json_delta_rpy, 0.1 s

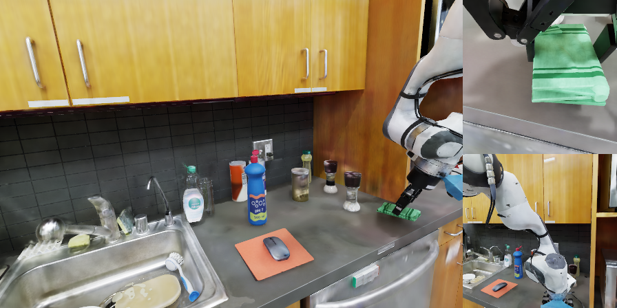R 414 -219 48, 39 9 -92, 25 -97 0, 62. Camera -21 575 441, 90 -38 -21, -40 -91 -8

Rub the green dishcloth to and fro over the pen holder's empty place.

{"arm": {"position": {"x": -5.9, "y": -27.9, "z": 1.1}, "rotation": {"roll": -0.2, "pitch": 0.2, "yaw": 0.5}, "grip": 0.25}}
